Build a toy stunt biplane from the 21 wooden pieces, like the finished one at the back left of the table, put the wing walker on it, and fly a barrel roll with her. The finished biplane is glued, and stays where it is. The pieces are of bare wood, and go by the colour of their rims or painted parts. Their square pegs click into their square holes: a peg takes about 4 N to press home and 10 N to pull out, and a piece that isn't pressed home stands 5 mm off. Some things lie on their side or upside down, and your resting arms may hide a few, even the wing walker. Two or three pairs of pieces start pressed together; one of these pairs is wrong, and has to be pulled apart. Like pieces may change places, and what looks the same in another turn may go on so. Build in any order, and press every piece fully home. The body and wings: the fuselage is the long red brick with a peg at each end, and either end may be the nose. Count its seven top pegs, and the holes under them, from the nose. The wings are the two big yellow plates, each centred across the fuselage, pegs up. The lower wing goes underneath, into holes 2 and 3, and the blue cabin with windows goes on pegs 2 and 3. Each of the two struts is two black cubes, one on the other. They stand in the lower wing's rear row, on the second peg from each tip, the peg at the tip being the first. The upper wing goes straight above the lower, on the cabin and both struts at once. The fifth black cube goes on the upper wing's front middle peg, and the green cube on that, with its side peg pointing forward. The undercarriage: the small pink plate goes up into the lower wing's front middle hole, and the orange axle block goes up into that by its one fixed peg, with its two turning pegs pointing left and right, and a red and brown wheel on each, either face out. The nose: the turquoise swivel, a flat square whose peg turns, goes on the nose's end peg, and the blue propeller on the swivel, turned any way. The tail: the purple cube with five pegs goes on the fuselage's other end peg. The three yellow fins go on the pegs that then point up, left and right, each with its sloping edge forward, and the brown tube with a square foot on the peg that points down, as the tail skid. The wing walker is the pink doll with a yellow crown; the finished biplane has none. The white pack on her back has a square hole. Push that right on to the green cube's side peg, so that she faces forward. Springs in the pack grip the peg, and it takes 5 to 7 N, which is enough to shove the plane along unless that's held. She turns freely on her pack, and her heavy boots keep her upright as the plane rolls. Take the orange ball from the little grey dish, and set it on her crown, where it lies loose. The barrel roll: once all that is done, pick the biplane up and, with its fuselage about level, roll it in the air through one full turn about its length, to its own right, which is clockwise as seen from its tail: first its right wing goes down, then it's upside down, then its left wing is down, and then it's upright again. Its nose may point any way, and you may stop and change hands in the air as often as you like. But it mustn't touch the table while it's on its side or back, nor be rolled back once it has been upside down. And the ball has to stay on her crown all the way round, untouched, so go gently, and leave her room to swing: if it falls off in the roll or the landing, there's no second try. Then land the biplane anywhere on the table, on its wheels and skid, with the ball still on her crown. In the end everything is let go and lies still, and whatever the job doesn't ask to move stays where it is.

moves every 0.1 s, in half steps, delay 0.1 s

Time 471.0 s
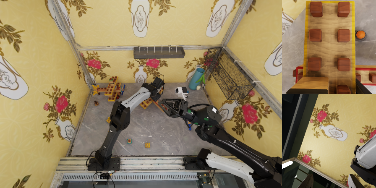C550 R520605330410465526476589538046 L523685406513582555569532436063

L477512513511492514490
L477506513513490513490
L476504511511490514490
L475502510510490515490
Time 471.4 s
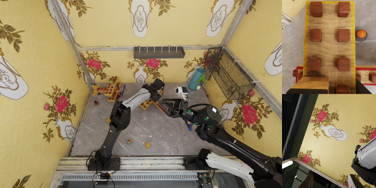C550 R520605330410465526476589538046 L523687407514582556569532436063

L475500510510490515490
L475500510510490515490
L476500509510492515490
L478502507507492512490
